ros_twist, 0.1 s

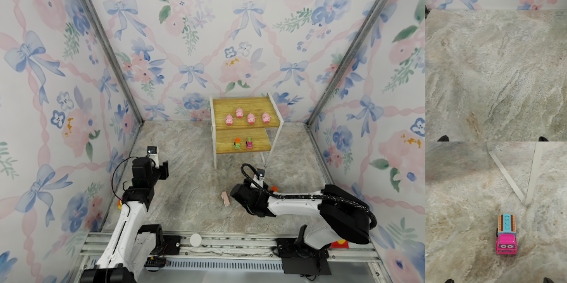R 265 -131 87, 86 -23 -46, -27 -96 -2, 64. L 301 316 181, 87 0 -50, 0 -100 0, 62. Camera -127 61 869, 63 2 -78, 2 -100 -1

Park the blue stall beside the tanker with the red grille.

right_twist: {linear: {x: -0.008, y: -0.006, z: -0.032}, angular: {x: -0.01, y: -0.02, z: -0.04}}
right_gripper: {position: 0.065}
left_twist: {linear: {x: 0.000, y: 0.000, z: 0.000}, angular: {x: 0.00, y: 0.00, z: 0.00}}
left_gripper: {position: 0.064}
